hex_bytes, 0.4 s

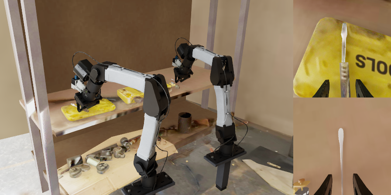R 194 482 1475, -23 85 47, 90 0 45, 33. L -277 465 1032, -44 81 38, 66 0 75, 40. Camera 932, 0 37 93, 100 0 0

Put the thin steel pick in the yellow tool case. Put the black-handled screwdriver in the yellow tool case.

8007F87FE81C7FA7FDCA67FE8027F480080E7F2B81
